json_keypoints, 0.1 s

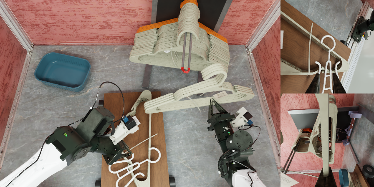R 334 -262 194, 98 19 -3, -4 4 -100, 4. L 166 45 180, -1 -64 -77, -78 -48 41, 23. Camera 10 7 913, 45 -1 -89, -1 -100 1
{"right": {"points": [216.5, -284.2, 197.2, 334.8, -262.4, 206.0, 333.9, -261.5, 181.8]}, "left": {"points": [167.9, 121.6, 272.4, 149.6, 34.6, 189.0, 183.4, 55.2, 171.3]}}

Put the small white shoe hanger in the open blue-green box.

{"right": {"points": [226.2, -281.0, 219.4, 346.3, -284.5, 227.2, 346.0, -284.0, 207.2]}, "left": {"points": [152.4, 90.4, 262.9, 138.9, 28.6, 158.7, 173.6, 51.5, 149.3]}}
